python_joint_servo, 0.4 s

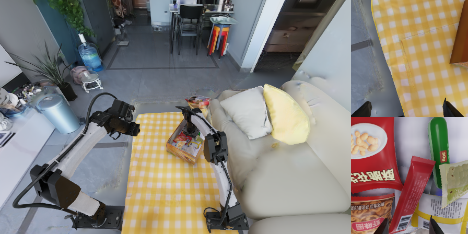R joints 20 142 131 -76 5 50, 468 -154 464, 7 -6 -100, -50 -87 1, 43. L joints -19 89 92 -61 -1 -6, 364 188 661, 50 -14 -85, -22 -97 3, 76. Camera -119 -42 1275, 69 -1 -72, 1 -100 2
right.servo_j([0.342, 2.484, 2.285, -1.332, 0.086, 0.864])
right.gripper.move(0.043)
left.servo_j([-0.337, 1.558, 1.598, -1.070, -0.021, -0.108])
left.gripper.move(0.076)

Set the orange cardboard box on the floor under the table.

right.servo_j([0.332, 2.325, 2.380, -1.438, 0.082, 0.835])
right.gripper.move(0.045)
left.servo_j([-0.412, 1.653, 1.625, -0.996, -0.056, -0.137])
left.gripper.move(0.075)
